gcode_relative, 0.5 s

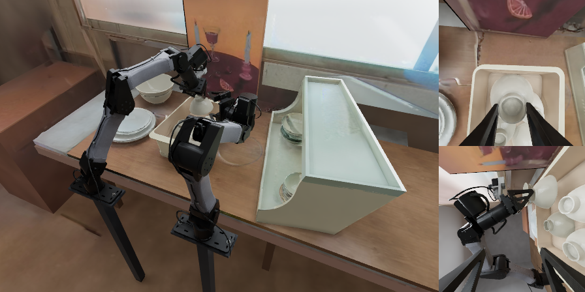R 360 -99 267, 44 90 -7, -7 -4 -100, 91. L 496 31 197, 45 -6 -89, 3 -100 8, 46. Camera -409 -481 850, 67 31 -68, 41 -91 -1

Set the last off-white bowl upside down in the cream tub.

T1 G91 G1 X0.0 Y0.0 Z0.0 A0.0 B0.0 C0.0 S92.0
T2 G91 G1 X-0.2 Y0.4 Z-1.5 A0.6 B0.1 C0.1 S0.0
